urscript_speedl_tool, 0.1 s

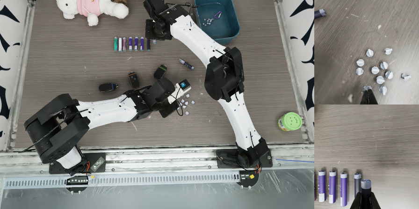R -1 800 546, -18 90 40, 98 19 1, 11. L 73 820 269, 55 77 32, 50 0 -86, 2. Camera 861, 1 96 29, 100 -1 0

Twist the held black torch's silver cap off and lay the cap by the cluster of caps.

speedl(in_tool([0.000, 0.000, 0.000, 0.00, 0.00, 0.00]), a=5) # right
rq_move(255) # right
speedl(in_tool([0.000, 0.000, 0.000, 0.00, 0.00, 0.00]), a=5) # left
rq_move(255) # left
